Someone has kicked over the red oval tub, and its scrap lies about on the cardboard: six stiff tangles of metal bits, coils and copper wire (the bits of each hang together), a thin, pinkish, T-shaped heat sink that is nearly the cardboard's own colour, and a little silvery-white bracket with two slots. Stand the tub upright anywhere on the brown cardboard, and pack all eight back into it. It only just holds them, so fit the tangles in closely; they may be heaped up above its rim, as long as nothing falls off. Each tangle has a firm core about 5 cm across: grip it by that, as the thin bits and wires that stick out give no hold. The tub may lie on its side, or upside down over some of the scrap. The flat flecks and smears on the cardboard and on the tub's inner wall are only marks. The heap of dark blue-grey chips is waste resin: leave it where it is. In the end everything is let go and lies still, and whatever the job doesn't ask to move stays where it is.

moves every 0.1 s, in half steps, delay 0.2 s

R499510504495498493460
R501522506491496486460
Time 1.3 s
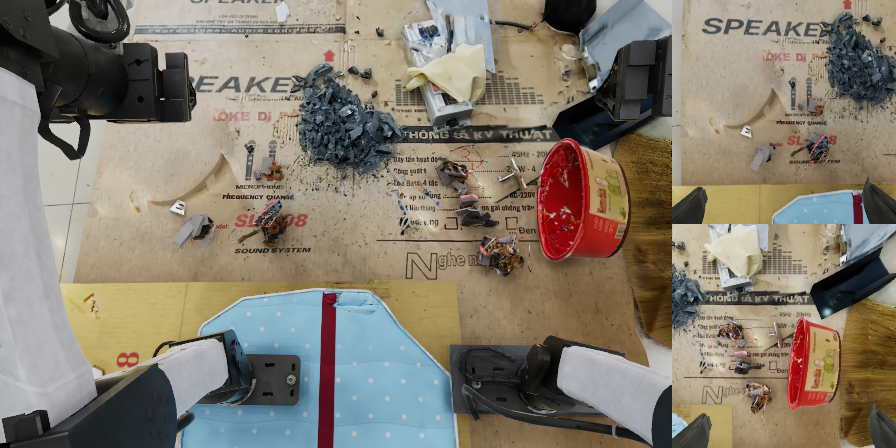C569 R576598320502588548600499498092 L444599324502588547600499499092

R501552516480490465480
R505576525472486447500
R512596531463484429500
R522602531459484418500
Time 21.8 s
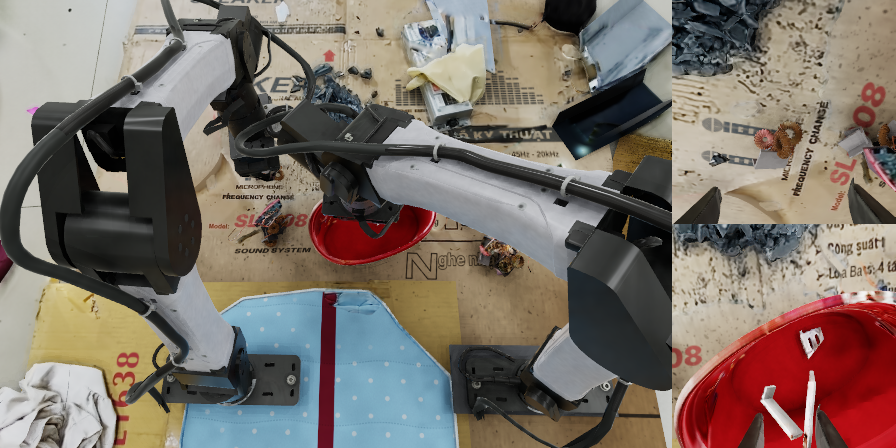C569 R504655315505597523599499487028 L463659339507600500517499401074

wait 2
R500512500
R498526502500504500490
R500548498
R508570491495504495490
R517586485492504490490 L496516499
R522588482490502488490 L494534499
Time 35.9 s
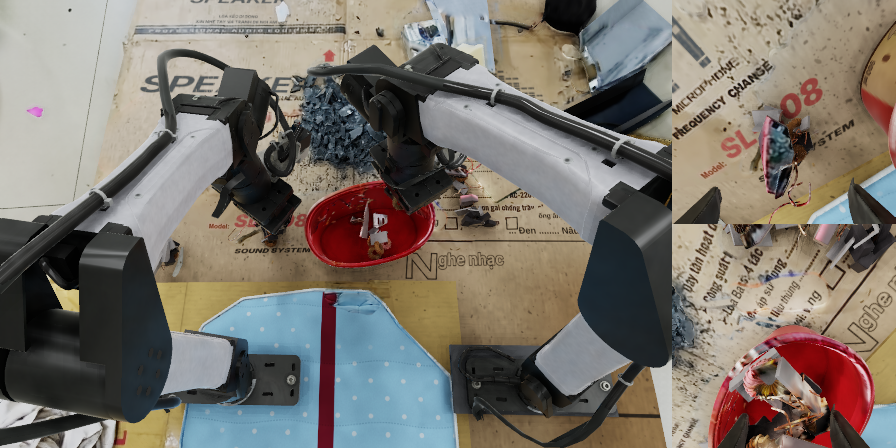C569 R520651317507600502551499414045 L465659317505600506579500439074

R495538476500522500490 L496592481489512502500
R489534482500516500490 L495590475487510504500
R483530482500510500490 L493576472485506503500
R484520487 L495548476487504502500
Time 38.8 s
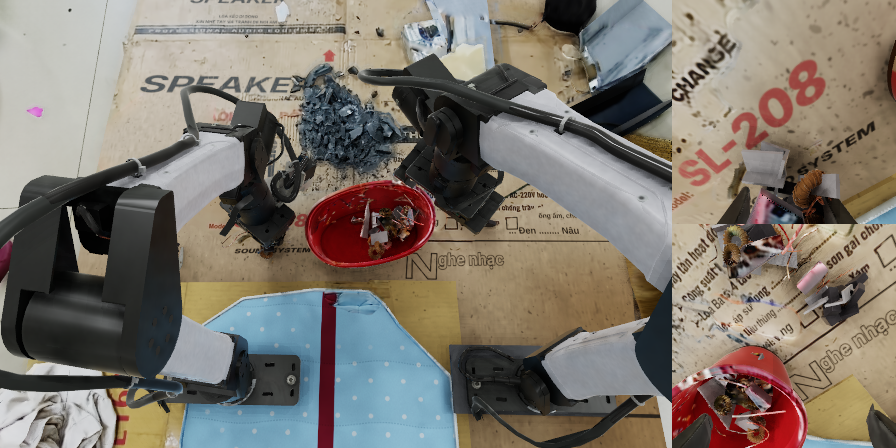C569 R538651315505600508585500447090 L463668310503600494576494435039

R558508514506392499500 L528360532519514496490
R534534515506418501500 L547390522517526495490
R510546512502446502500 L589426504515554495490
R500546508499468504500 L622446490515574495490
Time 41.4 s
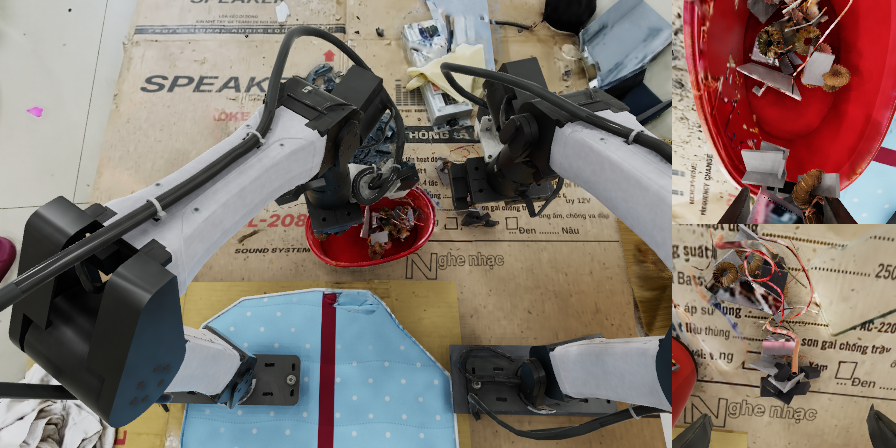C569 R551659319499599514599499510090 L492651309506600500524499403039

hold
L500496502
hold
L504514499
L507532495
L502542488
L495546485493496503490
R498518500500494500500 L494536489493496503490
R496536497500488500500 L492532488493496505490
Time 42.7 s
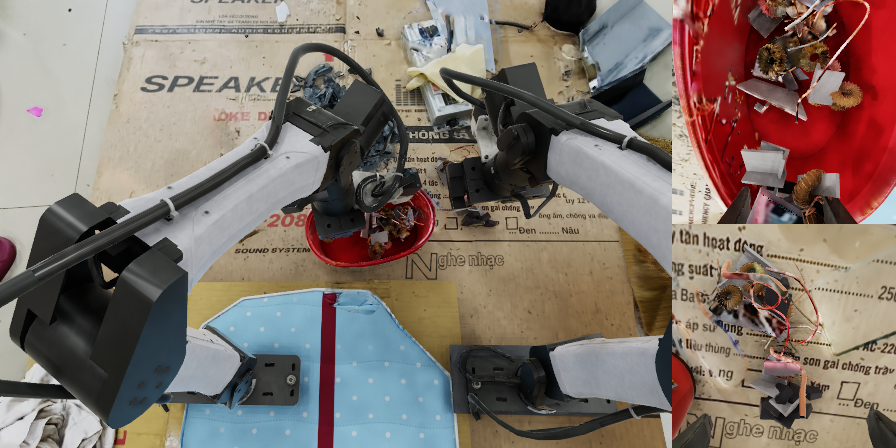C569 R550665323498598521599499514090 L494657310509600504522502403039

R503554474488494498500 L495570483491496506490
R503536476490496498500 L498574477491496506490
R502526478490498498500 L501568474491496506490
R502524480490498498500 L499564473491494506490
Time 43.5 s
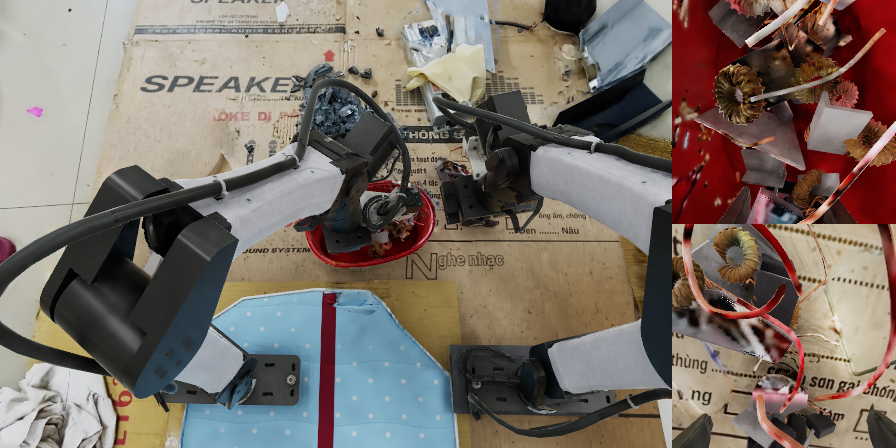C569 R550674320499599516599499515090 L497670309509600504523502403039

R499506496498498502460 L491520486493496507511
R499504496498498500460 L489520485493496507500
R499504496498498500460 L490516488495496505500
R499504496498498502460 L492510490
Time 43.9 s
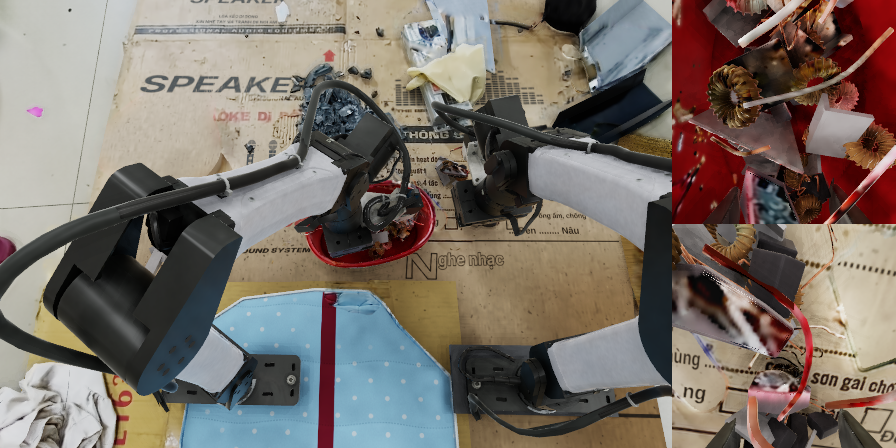C569 R550675319499599515599499516055 L496671308508600503523501403051

R499504496 L495488495
R499504496 L496468497
R499488496 L500418502
R499472496 L504372509
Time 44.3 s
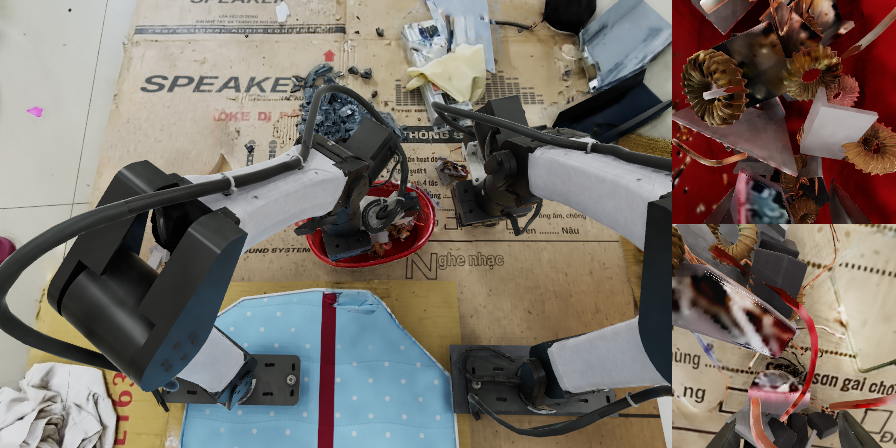C569 R550675319499599515599499517055 L495671306505600500525498403051

R498426500 L509354524512492492524
R498384508 L506362532516480489524
R489348535518494504490 L478408528514450493511
R480334551527486506490 L456442526513424495500
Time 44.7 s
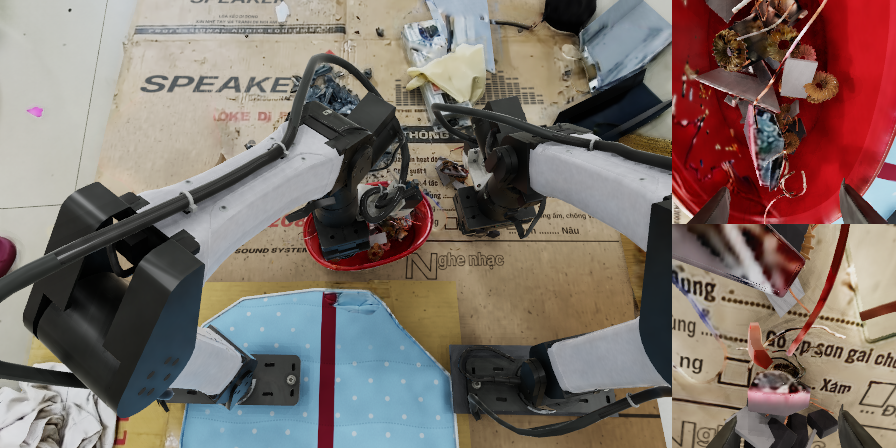C569 R551671312500600502598499518055 L494654305503600496527496404074

R464370538524460505490 L427464526511392496500
R448406524519438506490 L410476521508374500500
R431434511515410505490 L398486512506364501500
R422442505515390507490 L396492508504360503500
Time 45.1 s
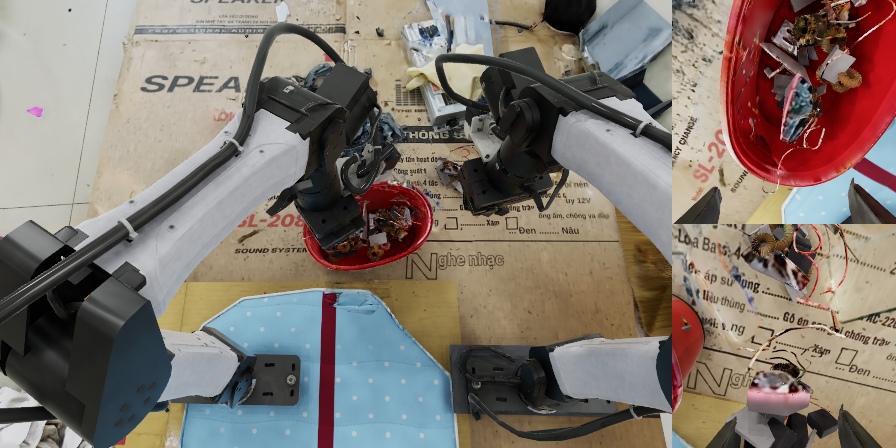C569 R547653316497600507594500533055 L485648308506600502567497426074

R414446503513378507490 L396492508503358505500
R412452503511372506490 L396490508503356505500
R410456500511368506490 L395492505503356505500
R411456498511368508490 L393492503503356505500
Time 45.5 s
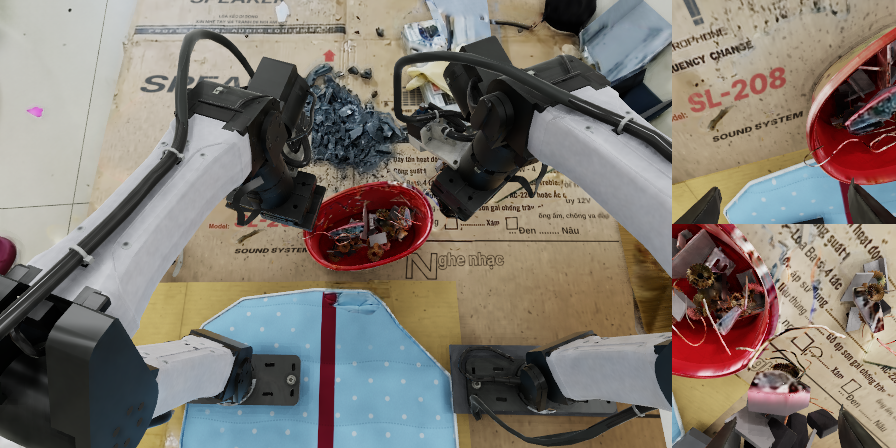C569 R533648314491600504560502580055 L470648309503600504599498489074

R418460500511380508490 L393492503503356507500
R426464503510392510490 L396492502503356507500
R448494506509422508490 L396492502503356507500
R462522509509444508490 L393492503501358506500
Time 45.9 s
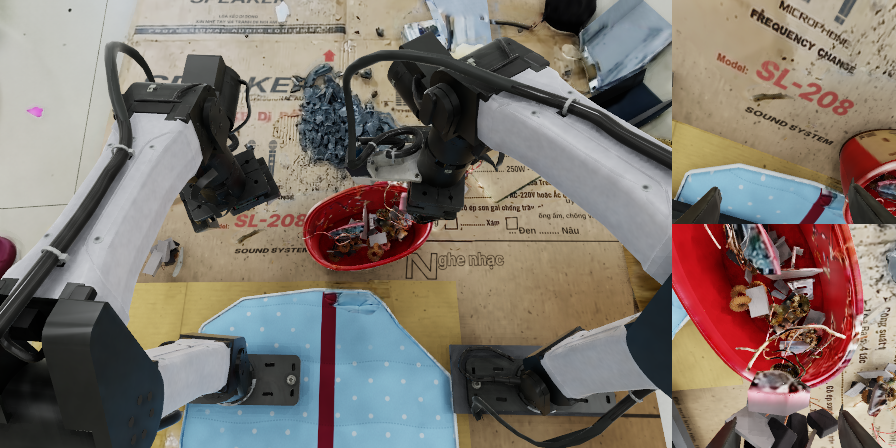C569 R521646311489599496500504600055 L454648310499600503581499559074

R478532510509468508490 L401494505501368506500
R489536502503484505490 L410492513502380509500
R496518499502492502490 L429512518504410509500
R496500499 L444536524504436509500
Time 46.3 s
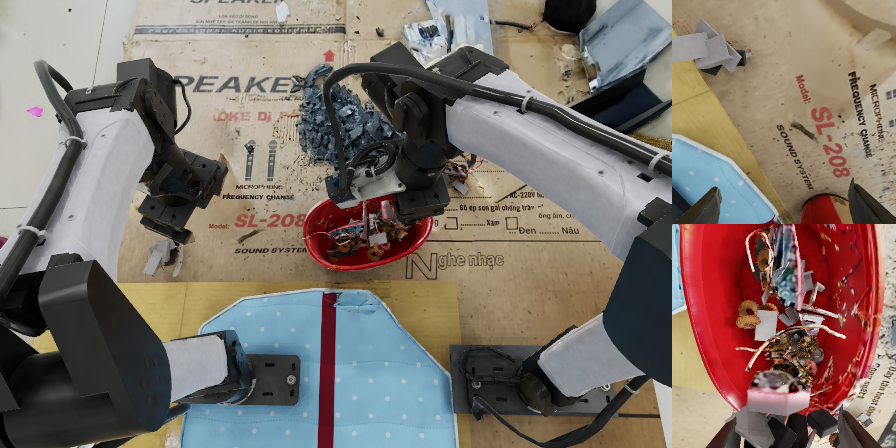C569 R516652312488599496478502598055 L441650309498600498524502597074

R494490501 L462546519502462509500
R493488503505500505490 L473550503497478505500
R493488503505500505490 L479530494497488505500
R493486503 L481510492497492505500
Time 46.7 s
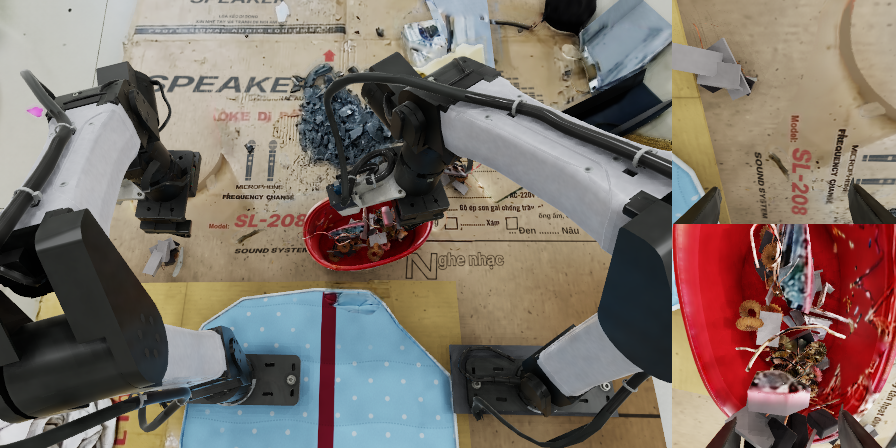C569 R517654312488599495476502597055 L436657314497600500500500600074

R495486503 L483500494499494506500
R495486503 L482498496499496506500
R497486504 L482498496499496506500
R497488504 L482498496499496506500
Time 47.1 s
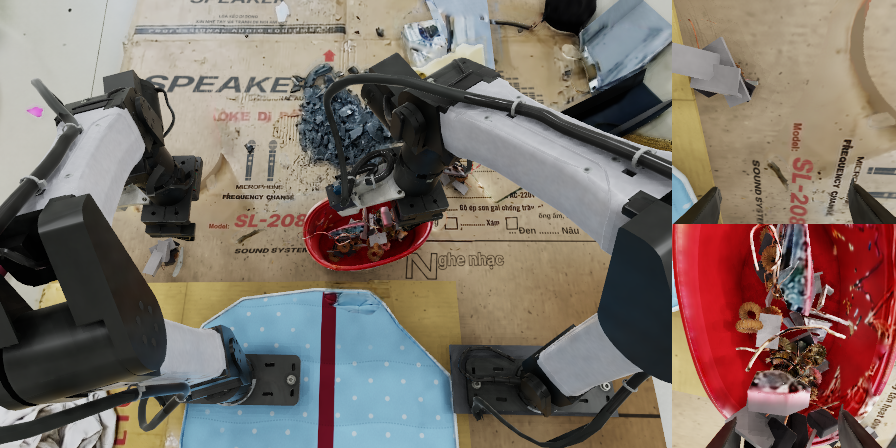C569 R516654312488599495476502597055 L436659313497600499498501600074

R498490502 L484498497499498506500
R498496502 L488498498
L494498499
hold
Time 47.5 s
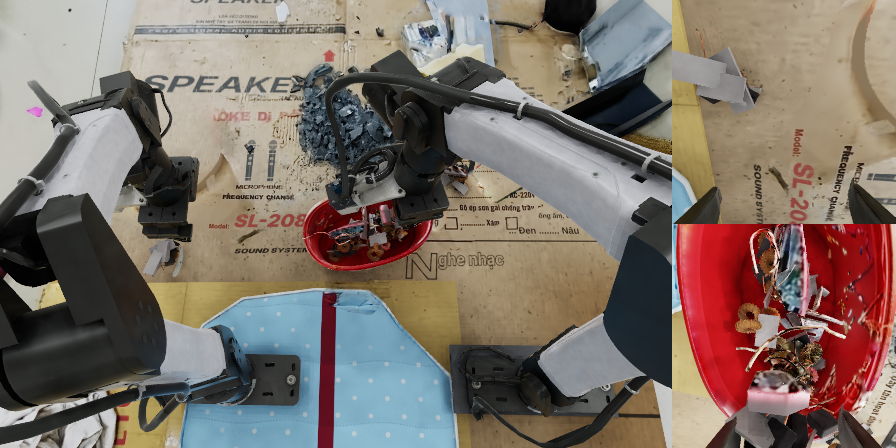C569 R516653312486599496476500597055 L434659313495600498496502600074

hold
hold
hold
R495508497500502500490 L486496489502492500500
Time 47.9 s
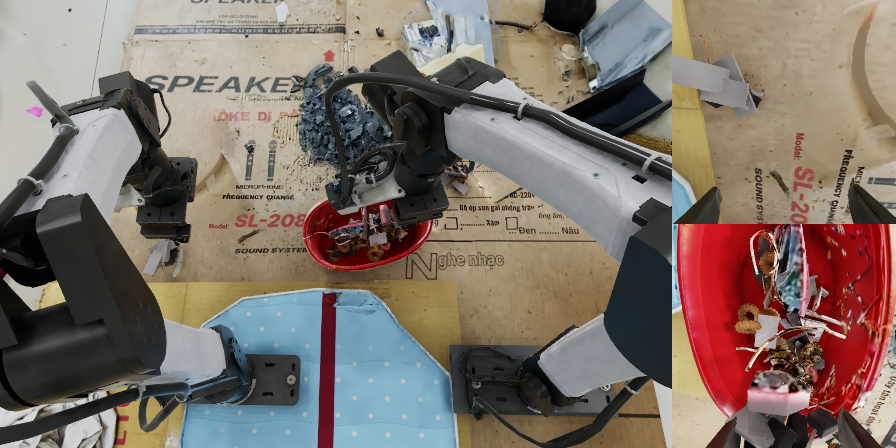C569 R516653312486599496476500597055 L434659313494600498496502600075

R489518494500504500490 L470494476502484500500
R492534490 L446490453500468500500
R501548486495506495490 L432484433502460500500
R513548488493506495490 L448506445502468500500
R518544491493504495490 L471530462502480500500
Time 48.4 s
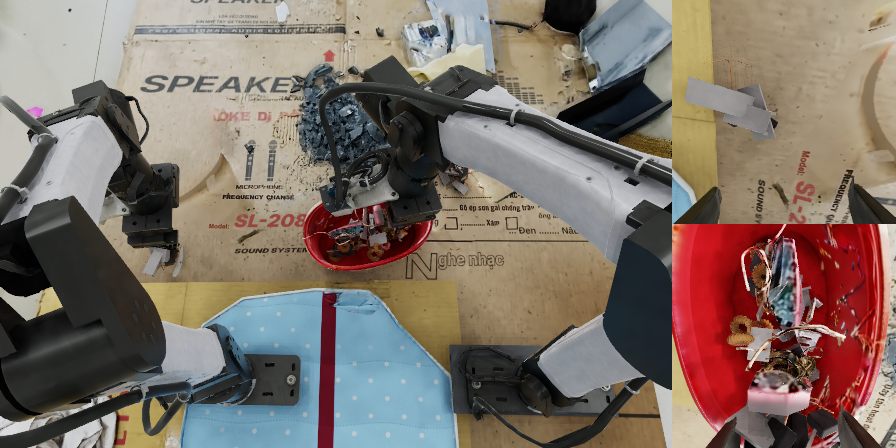C569 R513655312484599499476497597055 L425658307494600497480502598075

R518536493493504495490 L496566481500494498500
R515526495493502495490 L504586489
R513522495493502495490 L511580488495500495500
R513520496493502495490 L511564486495502495500
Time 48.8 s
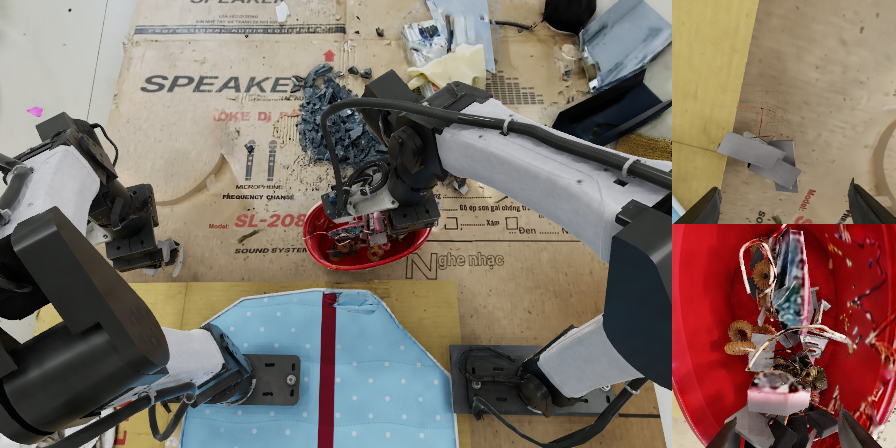C569 R514658311484599499476497597055 L420667304493600499471498596075

R513520496493502495514 L507534493
R513520496493502495513 L507516493
R511518496495502495511 L507506495
R509514496 L507504495
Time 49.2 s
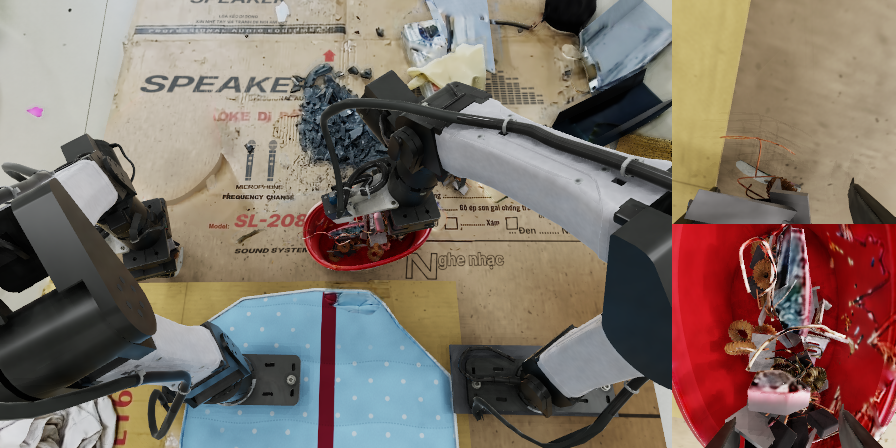C569 R514659311485599498477498597067 L421674302494600497471501596075

R507508497 L507506495
R504504501 L505504497
R502484500 L504504499
R502466500
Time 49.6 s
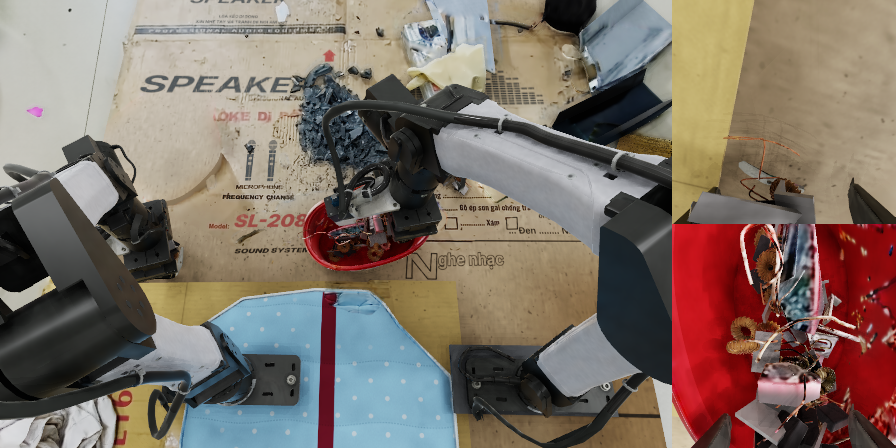C569 R515661311486599497477500597067 L421674302494600497471501596075

R502432509502510500519 L504502501500500498460
R500402522505520503519 L504500501500500498460
R508414540509552504509 L502500500500500498460
R521436549511578504500 L502500500500500498462
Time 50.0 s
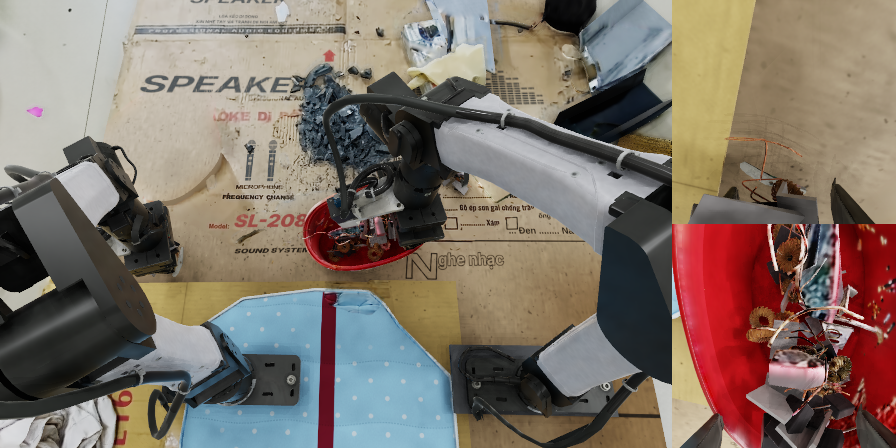C569 R517656309490599491480507598086 L421674302494600497471501596039

R539458551508608500500 L502500500500500498462
R548466555507628497500 L502500500500500500462
R552468557507640495500 L502484500
R553468560507646495500 L500466500
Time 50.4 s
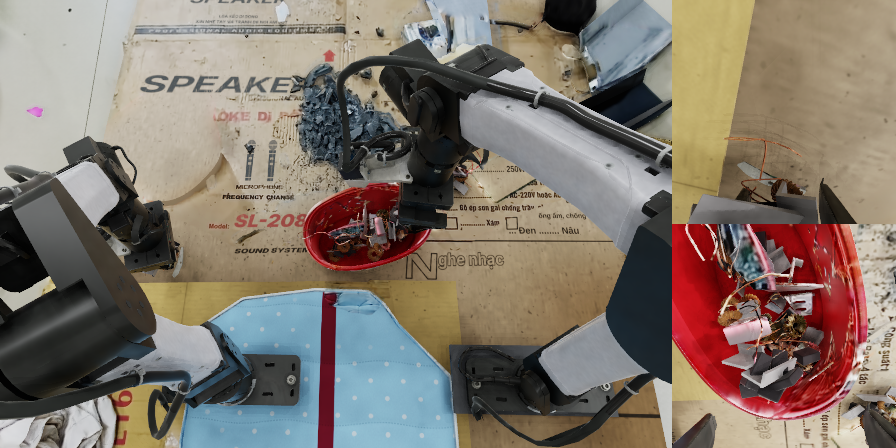C569 R523652315489599497525506597086 L421674302494600497471501596039

R554470564507648495500 L507428504500506500490
R554468568509650494500 L509392518507514504490
R556474568507650493500 L533384537516542509490
R556482564504650493500 L568396538519570508490
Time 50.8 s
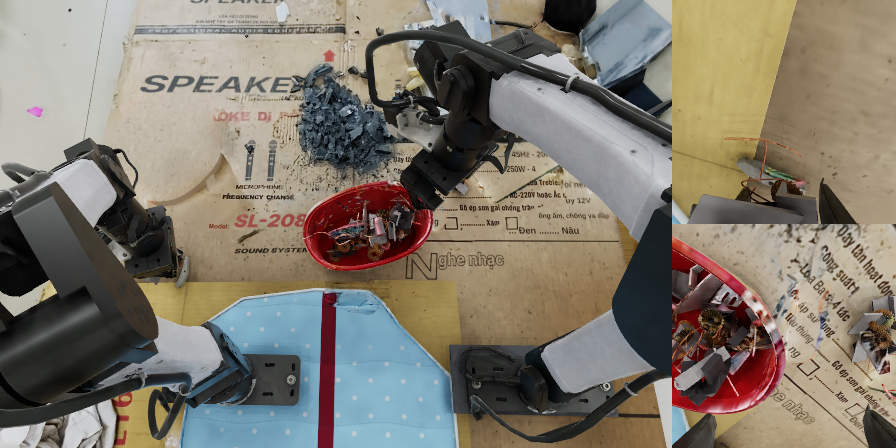C569 R532650323493600502583505555086 L424668297499600490472509596039

R556488558502642492500 L608414530513596505490
R553488553504634493500 L625422527514610503490
R538510544505602493500 L635424527514618501490
R527534536505576493500 L640424526514620501490
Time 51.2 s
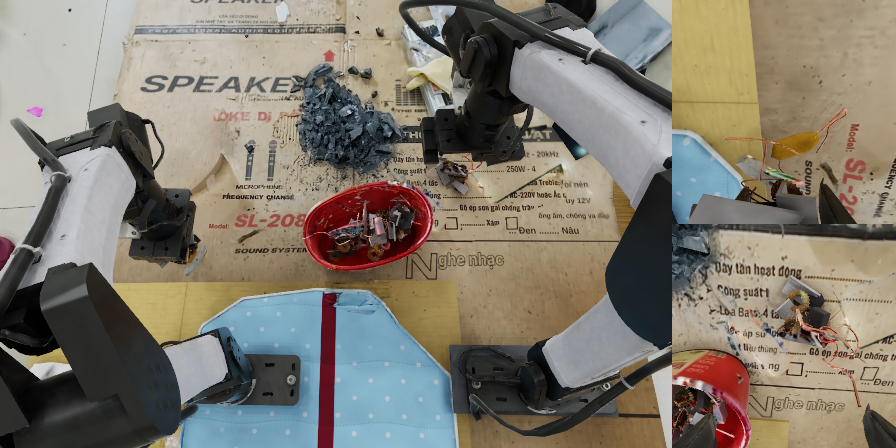C569 R541650331499600503599502488086 L441655300496600495518506598039

R515546526505546493500 L644424525513620498490
R512552511501526494500 L646422523513620498490
R512534502499514494500 L649424520511620496490
R512514502501510494500 L649430518509620496490
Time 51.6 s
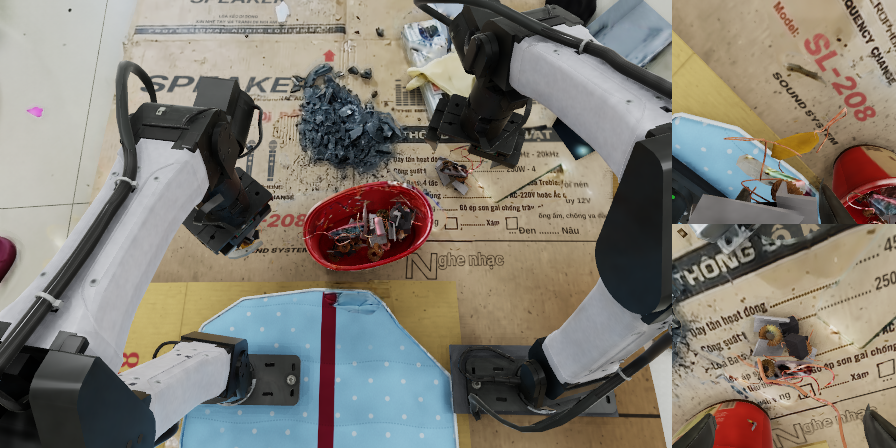C569 R544657335501600505592501460086 L465645301495600501576503565039

R509500504503506495500 L636440513507608497490
R509496506503506495500 L622448512505598497490
R509496506503504495500 L586486509505570497490
R509496506503504495500 L559518510505550495490
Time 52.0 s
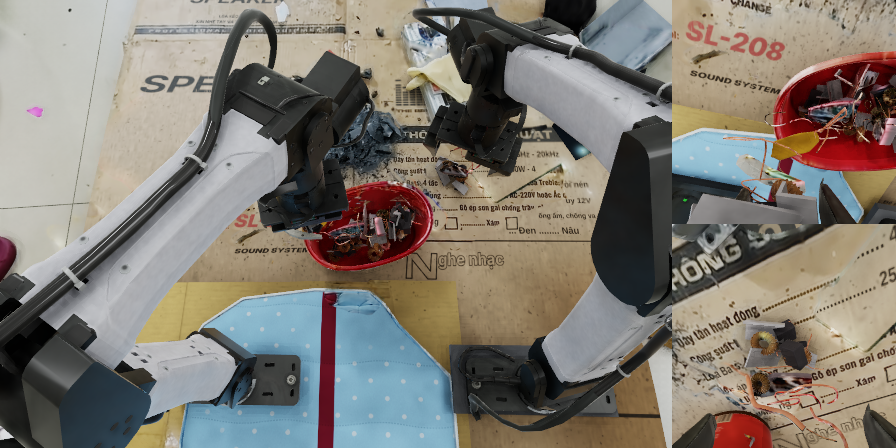C569 R544660335501600503591501458086 L488637303498600503600502510039

R507496505503502495500 L531534506505528497490
R505496505 L513544496502516500490
R503496505 L505530495500510502490
R499496504 L505510495502506500490
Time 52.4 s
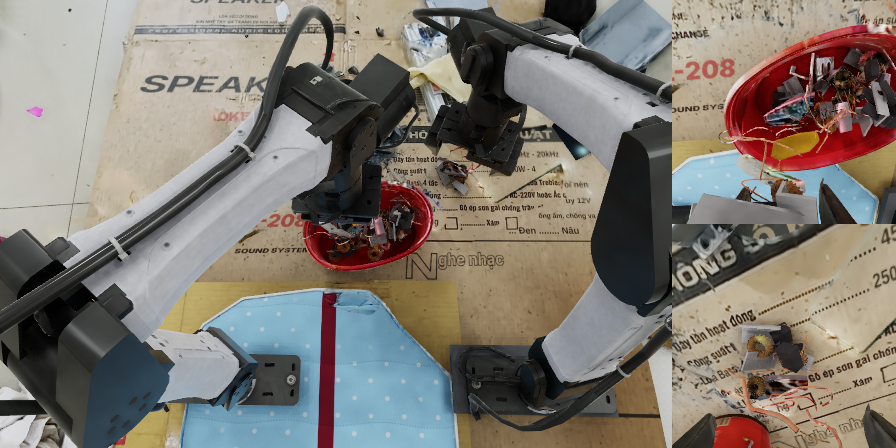C569 R545660335503600504590499457086 L494642305500600505600500491039

R499496504 L507498497
R497496504 L506496499
R497496504 L508496500
R497496504 L508496500
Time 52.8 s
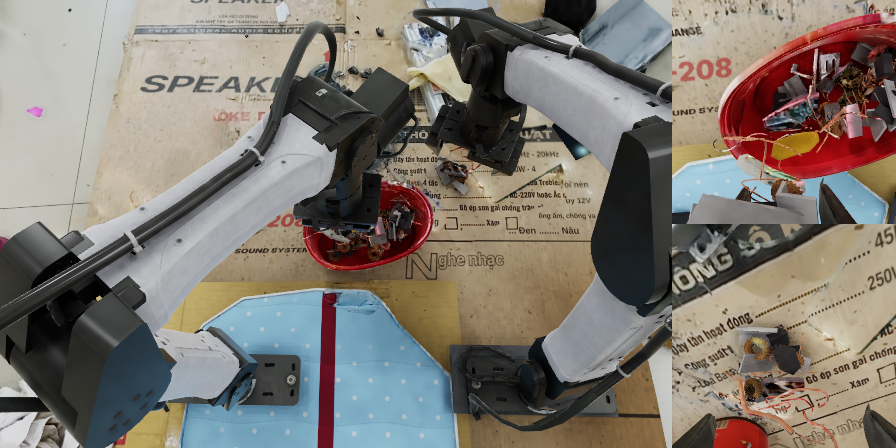C569 R545660335504600504590498456086 L494644304499600505599501490039

R497496504 L506496499
R497496504 L502496498
R498496502 L500496500
R497498504 L500496500
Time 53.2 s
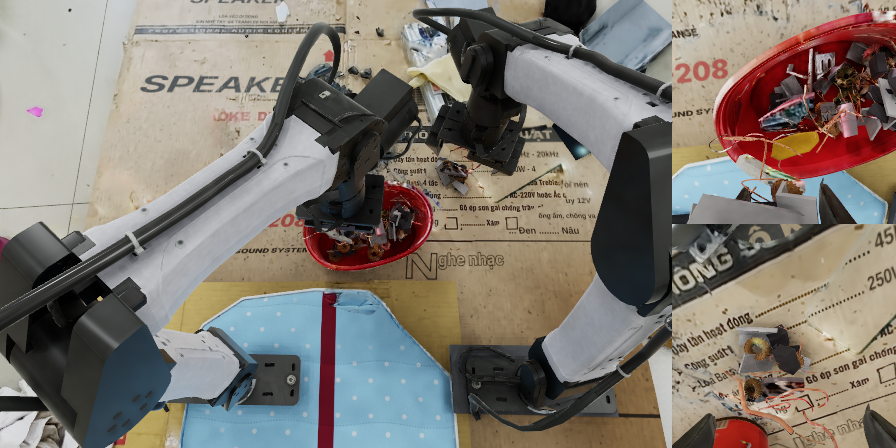C569 R545660335504600504590498456086 L495644304500600505599501488039

R497498504 L500496500
R500498502 L500496500
R500498502 L500496500
hold
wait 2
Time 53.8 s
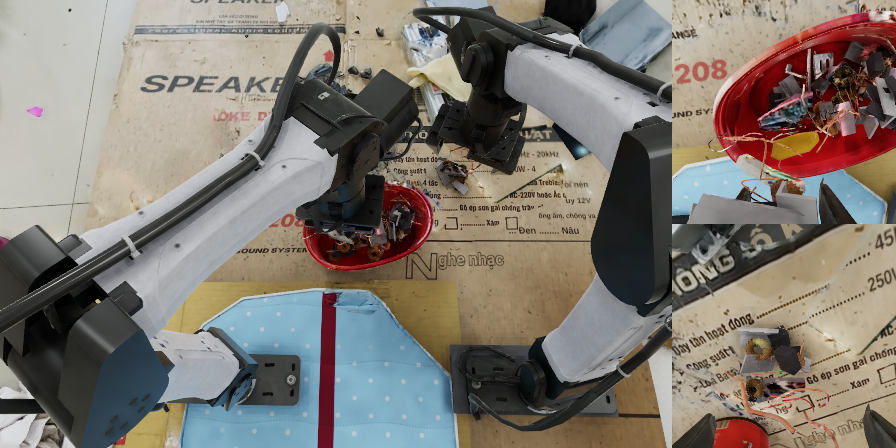C569 R545659336504600505590499456086 L495644304501600506599500488039

hold
R498516498 L498512498
R496534497 L497526495
R498564489 L495542495
R503592476492502498500 L495550495
R504592468486502497500 L495554495
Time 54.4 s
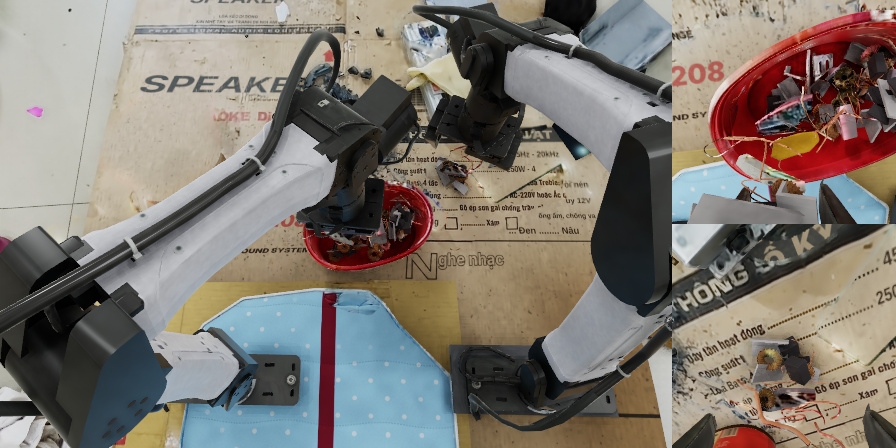C569 R544661339502599511590503456086 L495648304501600507599499488039

R505578466486502497500 L493554493
R504548472490500498500 L491550492495498503490
R503532474490500498500 L491546492495498505490
R503522476490500498500 L493532495495498505490
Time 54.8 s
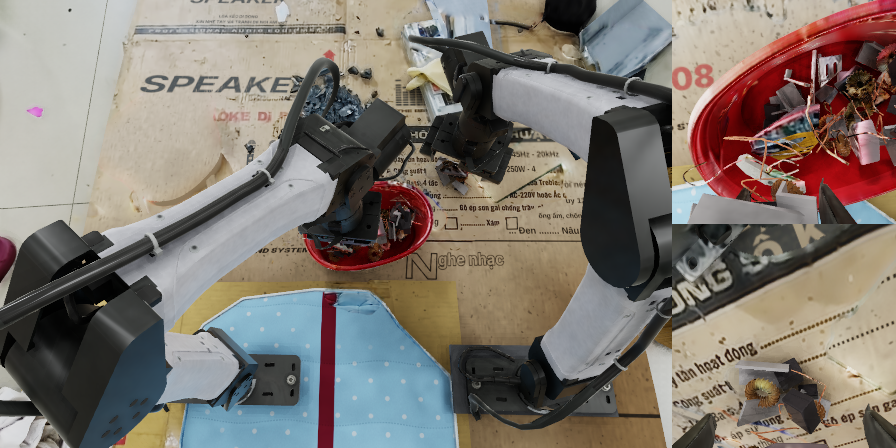C569 R545671338503600509590501456086 L494655303502600508599499488039

R503522476492500498500 L495522495495498505490
R502522478492500498500 L496514497495498505514
R503522476492500498500 L496514497495498503513
R502516482492500498500 L496514499495498503511
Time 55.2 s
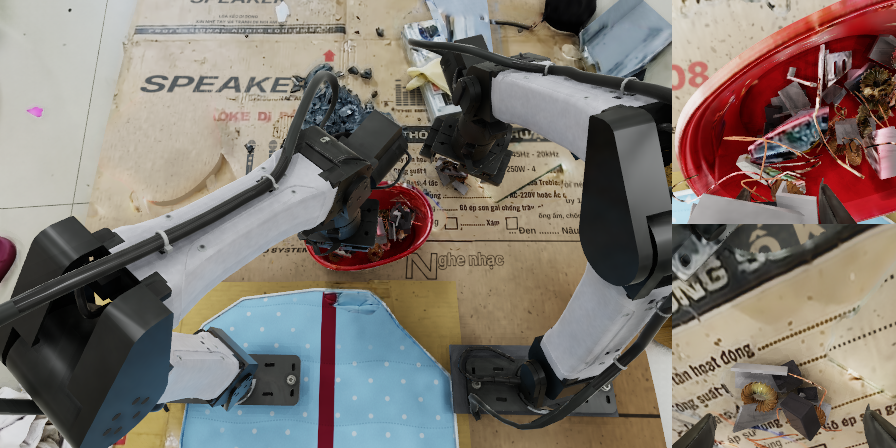C569 R545672337503600508590501456086 L494658303502600507599499488039

R500510488 L496512497495498503500
R499506494 L496512497495498503500
R499502494 L496508499
R499502496498500500460 L498504500
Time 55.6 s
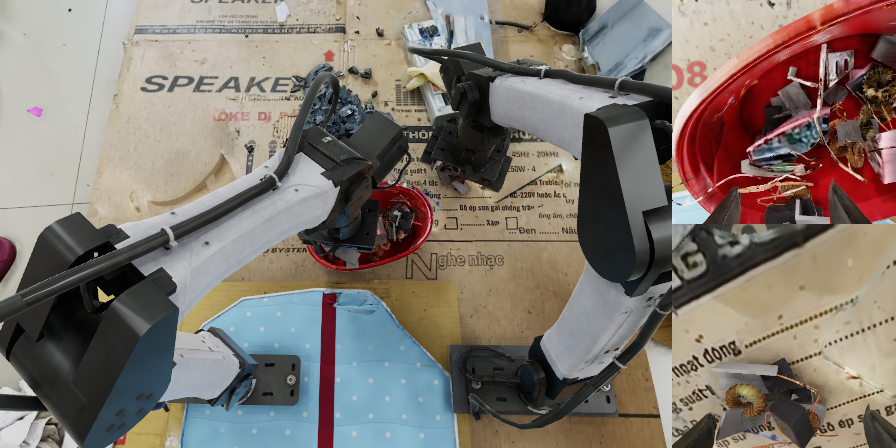C569 R545674336504600506590499456086 L494659302501600506599500488050

R498500498500500500460
R498500498500500500460
R500500498500500500460
R500500498500500500460
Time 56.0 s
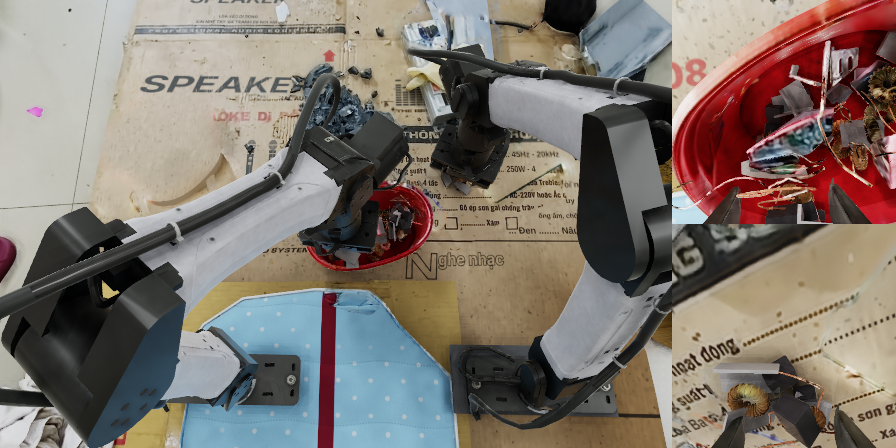C569 R545674335504600505590499456050 L494659302500600506599500488050

R500500498500500500460
L500480500
L500460500
L501418504
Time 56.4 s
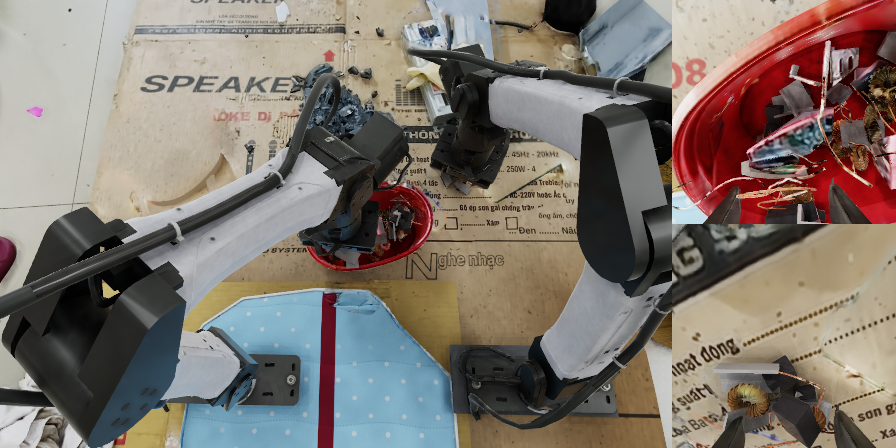C569 R545674335504600505590499456050 L494659302500600505599501488050

L505382513507500495500
R500484498 L481388525512500492500
R500468498 L454410534515500489500
R498424502 L403444538512500492500
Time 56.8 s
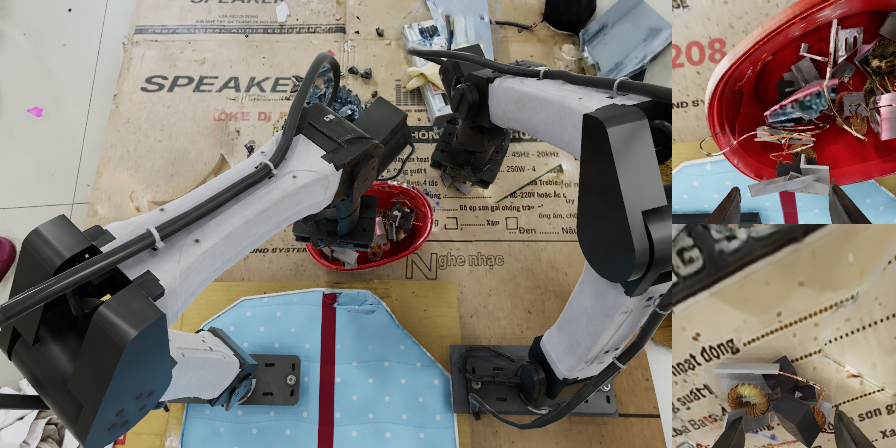C569 R545674335504600505590499456050 L492647301497600502599503489050

R496382511 L372464540511506494500
R472356529518508504490 L354476536509512496500
R451352531525514505490 L351488523504518499500
R418374502522526504490 L387494514502522498500
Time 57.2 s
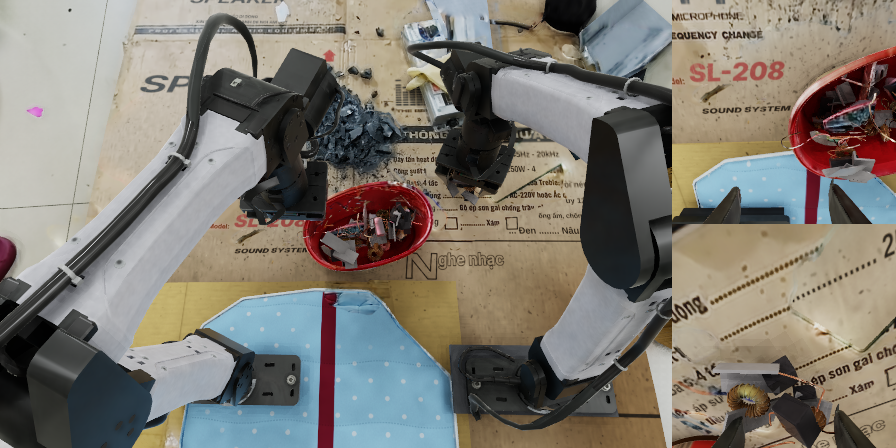C569 R545664330506600496589493456050 L471641308500600507600501498050

R396394481520540504490 L423494507502524498500
R380402470518550504490 L465494499502524498500
R378402465520558504490 L486492497502518498500
R378400467520562504490 L499492496502512498500
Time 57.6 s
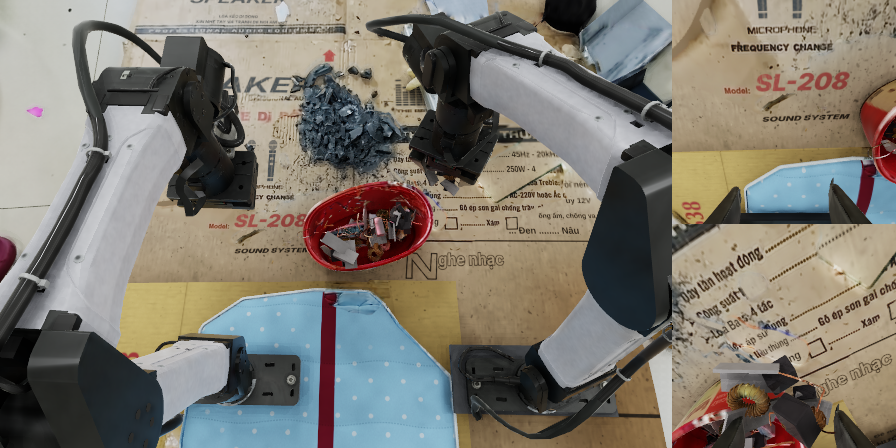C569 R529650323507600497585492447050 L455641311499600507600501494050

R378404465520564504490 L499492496502508498500
R391424474517560506490 L499494496
R406450479513554505490 L499494496
R438492494510544502490 L501494496
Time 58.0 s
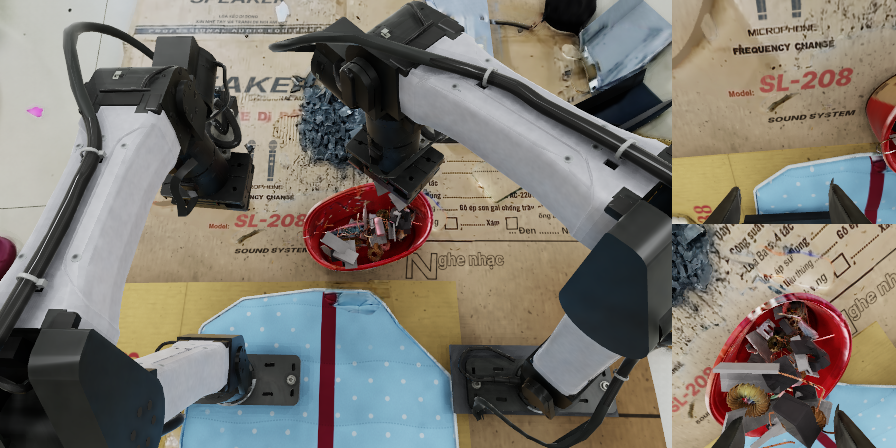C569 R509637313507600500570496429050 L454641311500600507599501489050

R456520505509532504490 L501494496
R476534516508522502490
R491542513504512499490
R498528510502506498490
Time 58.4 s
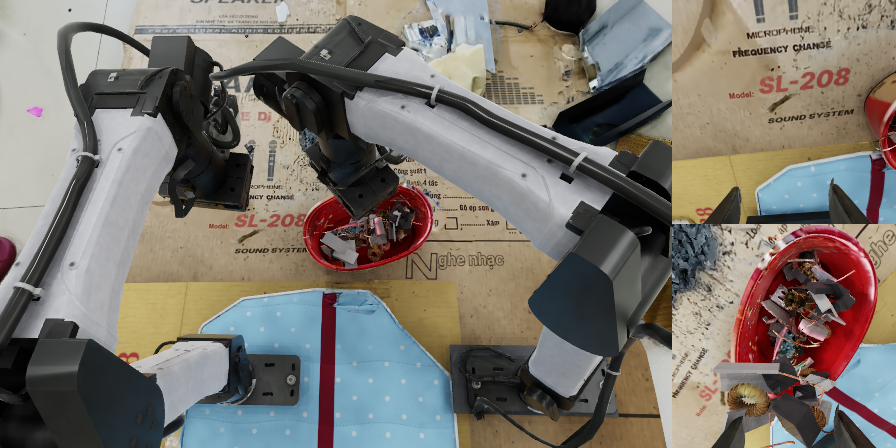C569 R500639311506600502557498418050 L454640311501600508599500488050

R500510510
R498498510
R498496512
R498496512
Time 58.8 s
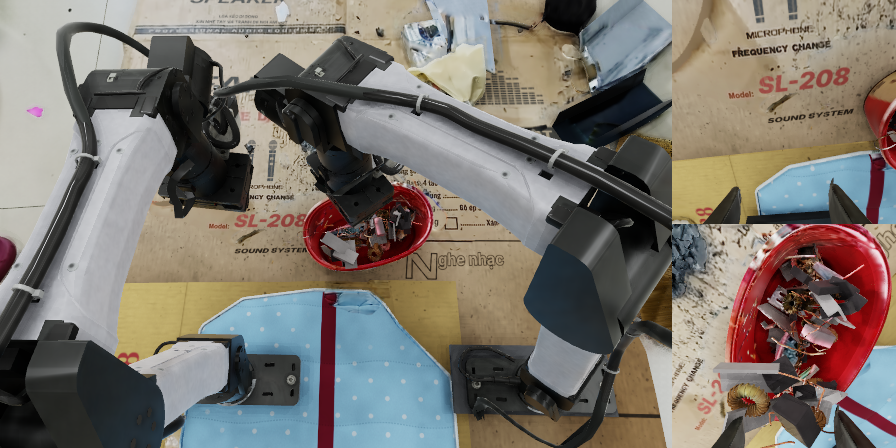C569 R501643310507600501555497417050 L454640311501600508599500488050

R498494512
R498494510
R498494510
R498496510
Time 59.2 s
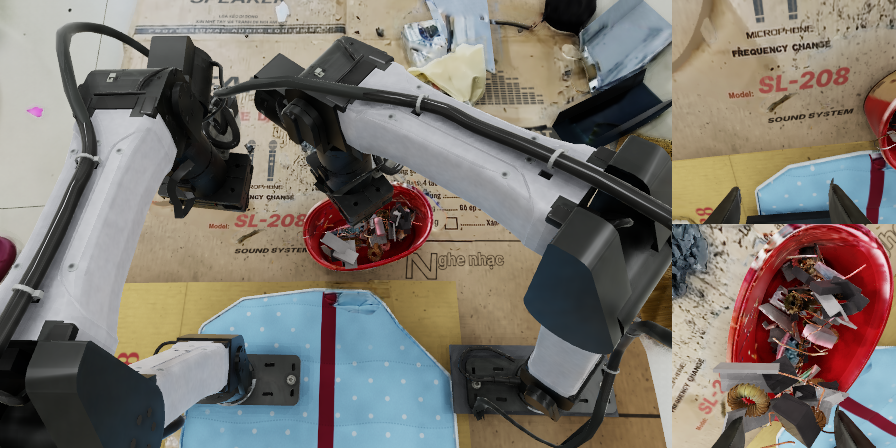C569 R501643311507600501555497417050 L454640311501600508599500488050

R496496507
R497496505
R497496505
R497496505
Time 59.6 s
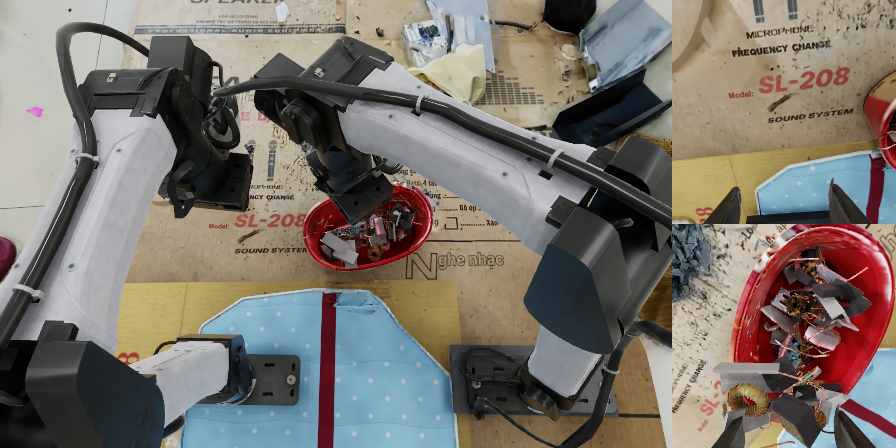C569 R501643311507600502555498417050 L454640311501600508599500488050

R497496504
hold
hold
hold
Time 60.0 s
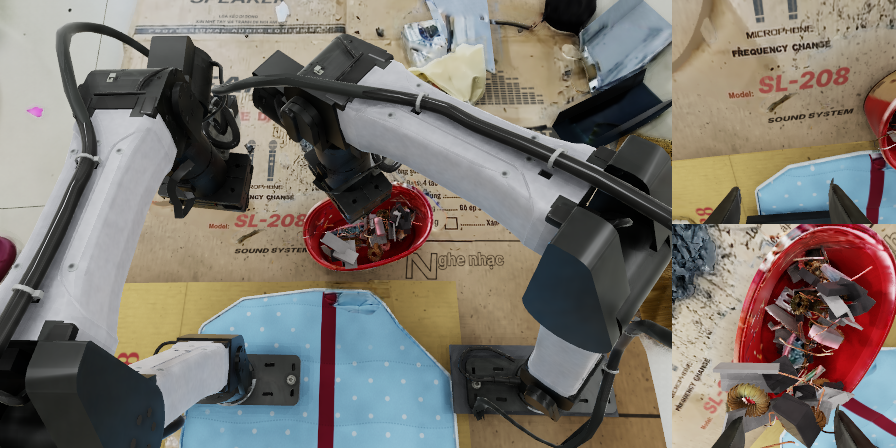C569 R500642312506600503555499417050 L454640311501600508599500488050

hold
R502510500500494500490 L479500502
R502522502500488500490 L459500502
R504524499500488498490 L447500502
R512526492497488495490 L447500502500506500500
R512524490495492495490 L469500504500510498500
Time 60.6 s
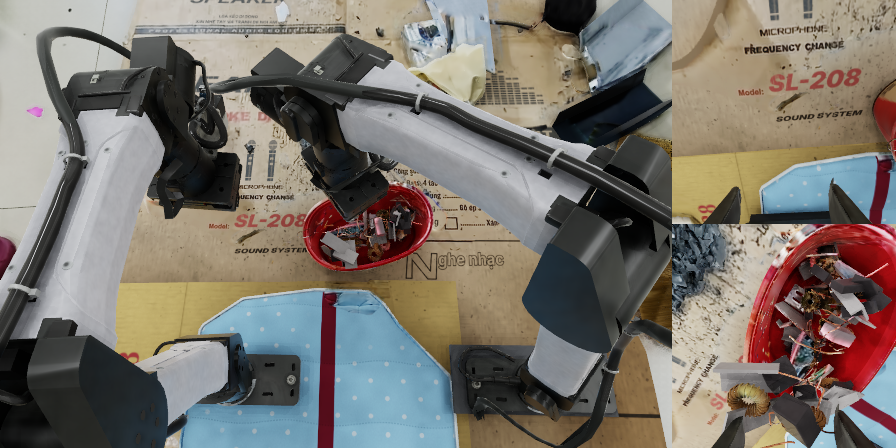C569 R498643313504600505557502418050 L448640311500600509600501493050

R512522490495494495490 L489500506498512498500
R512524490497494495490 L501500506498510498500
R512526490497494495490 L502500509500508498500
R513540486495496495490 L502500509
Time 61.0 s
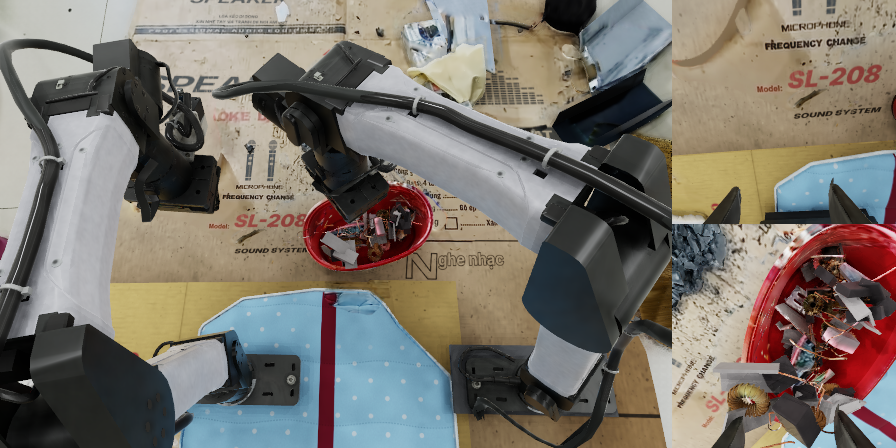C569 R498645313504600505558502419050 L444640310500600508600500491050

R515552485495496495490 L500500508
R519560475495496495490 L501500506
R523562466495496495490 L501500506
R525552466495496495490 L501496506
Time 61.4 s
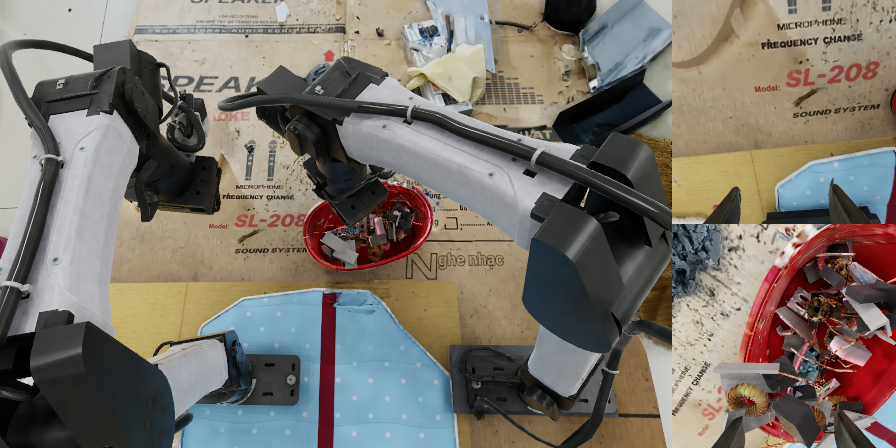C569 R499651313504600505558501419050 L444641310501600507599499489050

R523538466 L499496506
R513516474 L499496506
R510502480 L499496506
R506494483502498502514 L499498504
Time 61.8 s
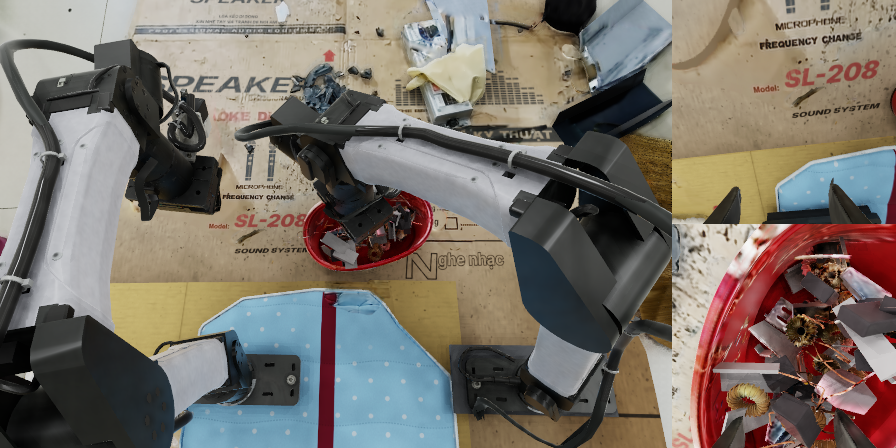C569 R502660310507600503559498419050 L444640310502600508599499488050

R506494483500498502513
R506494483500496500511
R507494483
R505496487
